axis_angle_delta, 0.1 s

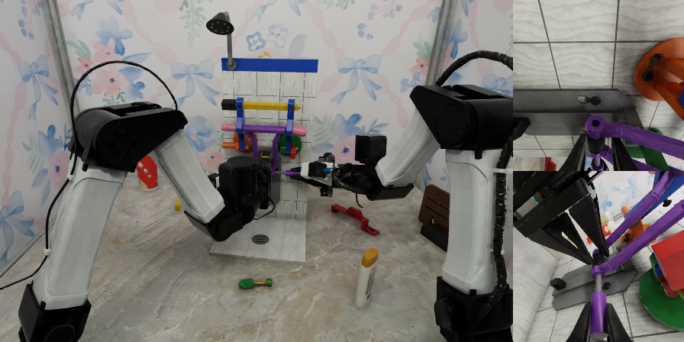R 409 -100 161, 40 91 -11, 48 -10 87, 14. L 412 -17 162, 97 -26 1, -1 0 100, 22. Camera -317 18 484, 92 -2 -40, -2 -100 1

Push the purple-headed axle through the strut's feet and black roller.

right position: -0.4 0.3 0.1; rotation: 0.12 -0.01 0.99 1.4; gripper: 0.0
left position: -1.9 0.4 -0.4; rotation: 0.74 0.67 0.04 0.3; gripper: 2.1
